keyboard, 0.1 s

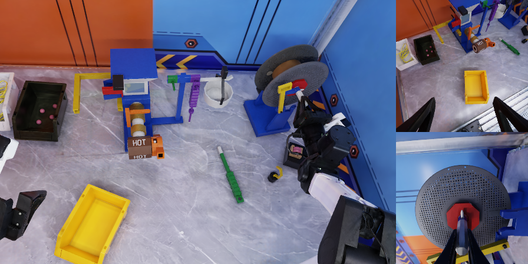R 386 626 495, -7 2 100, -6 100 -3, 16. L -234 507 170, 24 73 64, 94 0 -34, 86. Camera 847, 12 85 51, 99 -14 0

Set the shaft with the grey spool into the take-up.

R> f3 x15
